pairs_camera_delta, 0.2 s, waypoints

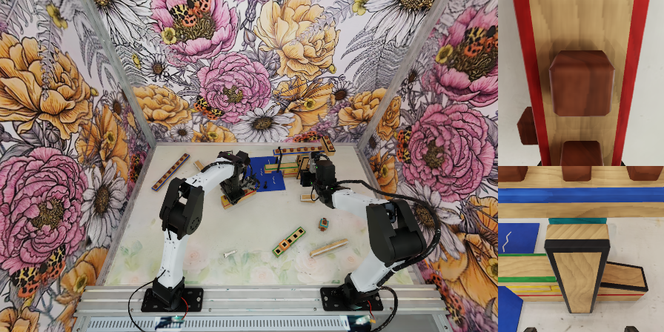R 259 23 960, -10 -33 94, 99 -8 8, 55. L -71 145 931, -4 65 76, 53 66 -53, 31. Camera 866, 1 -64 -77

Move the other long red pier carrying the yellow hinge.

R: position x=+0 y=+0 z=+0 grip=+1 | L: position x=+70 y=+21 z=-24 rotation rx=+0.8 ry=-15.1 rz=-19.7 grip=-31
